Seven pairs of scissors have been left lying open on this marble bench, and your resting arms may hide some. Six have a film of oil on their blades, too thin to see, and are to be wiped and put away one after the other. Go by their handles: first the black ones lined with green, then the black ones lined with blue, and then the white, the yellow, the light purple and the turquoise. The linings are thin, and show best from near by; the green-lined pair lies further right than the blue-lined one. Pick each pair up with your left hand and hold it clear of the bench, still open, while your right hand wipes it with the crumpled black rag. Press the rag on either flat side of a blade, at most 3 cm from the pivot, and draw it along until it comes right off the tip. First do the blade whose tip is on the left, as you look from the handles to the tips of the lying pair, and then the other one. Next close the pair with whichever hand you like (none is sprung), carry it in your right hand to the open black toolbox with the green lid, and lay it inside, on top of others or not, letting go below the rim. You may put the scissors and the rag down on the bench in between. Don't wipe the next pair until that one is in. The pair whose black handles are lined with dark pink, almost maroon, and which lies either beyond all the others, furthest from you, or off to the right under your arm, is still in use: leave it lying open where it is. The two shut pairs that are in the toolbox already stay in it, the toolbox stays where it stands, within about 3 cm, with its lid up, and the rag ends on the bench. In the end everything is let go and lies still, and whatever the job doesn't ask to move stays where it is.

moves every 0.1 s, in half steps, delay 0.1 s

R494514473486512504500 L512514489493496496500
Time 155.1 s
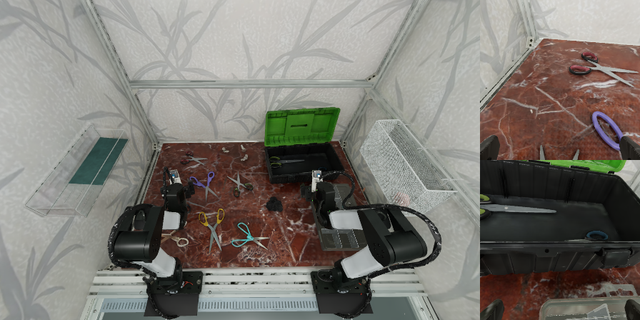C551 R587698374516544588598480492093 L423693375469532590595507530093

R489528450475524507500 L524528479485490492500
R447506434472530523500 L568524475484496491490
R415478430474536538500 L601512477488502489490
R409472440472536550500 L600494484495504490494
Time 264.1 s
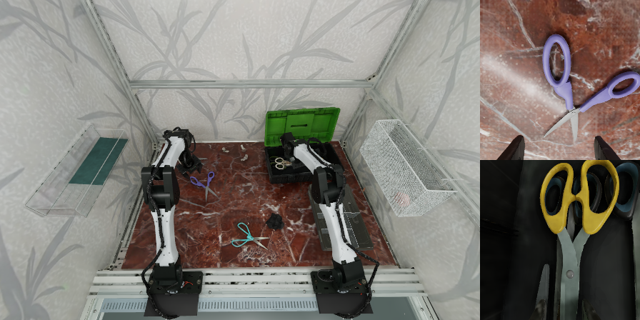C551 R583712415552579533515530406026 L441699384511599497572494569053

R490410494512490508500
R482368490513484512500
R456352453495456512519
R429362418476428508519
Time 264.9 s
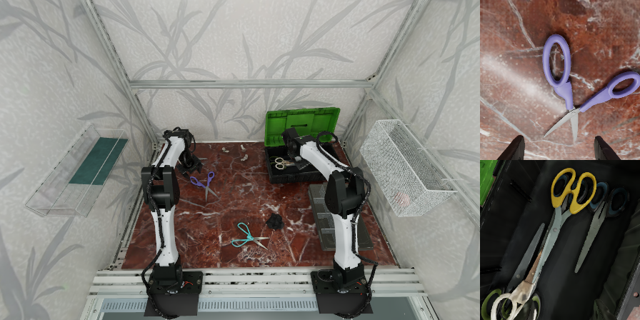C551 R575691398539584538549515414050 L441699384511599497572494569053

R440482414468426506511
R435474420476426508500
R432472420479424511516
R431472427482424511516
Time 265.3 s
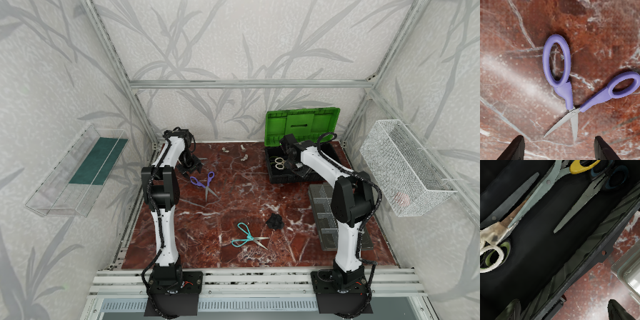C551 R568691385530590532575499433070 L441699384511599497572494569053

R430480432487424512509
R428488430488424513500
R429492429490422515509
R428490430491422516509
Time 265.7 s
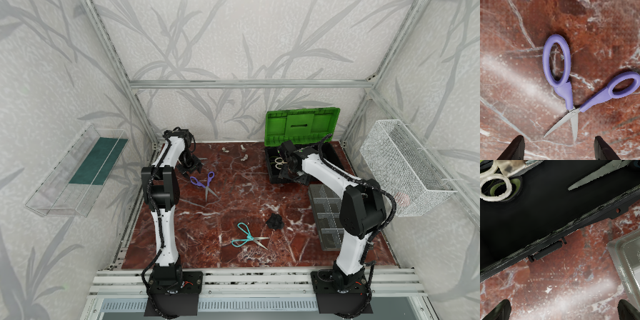C551 R561690373519593531593493463084 L441699384511599497572494569053

R428494430494422516505
R427498429495424517500
R425504428495422517500
R422506428497420519500
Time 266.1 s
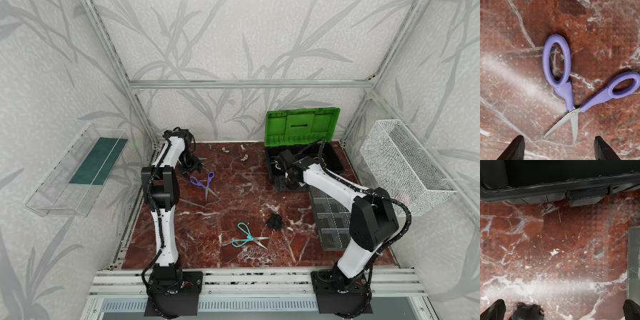C551 R554692361508596528600492498090 L441699384511599497572494569053

R411514405498404520500
R401522380500386524500
R424522384498402517500
R449518404496426513500
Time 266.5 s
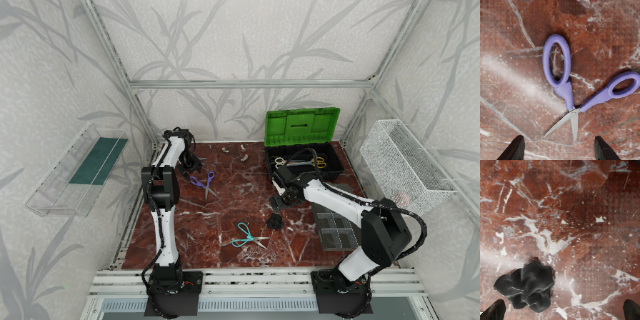C551 R545698345495597523590495542090 L441699384511599497572494569053

R467504449499458513500
R474498475499476513500
R475490491501486514500
R476488494499490516500
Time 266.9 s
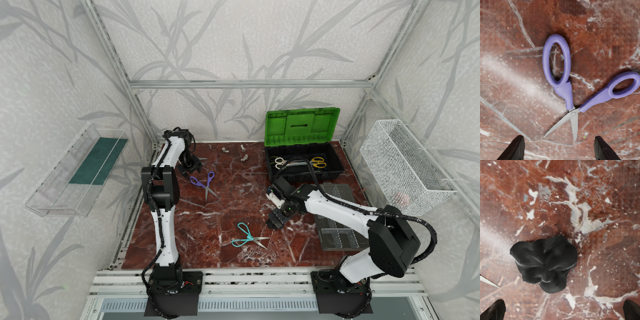C551 R543700337492597521579494560090 L441699384511599497572494569053

R477488493499492516500
R480488493499494516500
R481488494498494514500
R487492494498496511500
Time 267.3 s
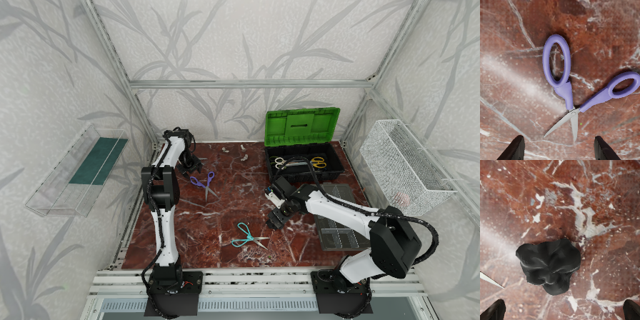C551 R541699337488597521578496562090 L441699384511599497572494569053

R491498495498498506500
R497500497
hold
hold
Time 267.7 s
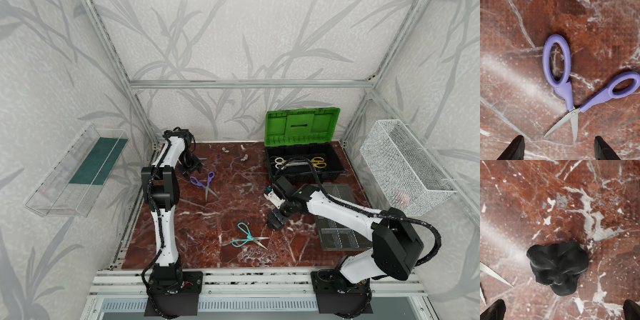C551 R540699336484597520577499564090 L441699384511599497572494569053

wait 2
R501522499493502493500 L494520513
R501542496487504488500 L487538526501496499500
R500572494478504480500 L481566531496494499500
R496590496472502478500 L475584528490494499500
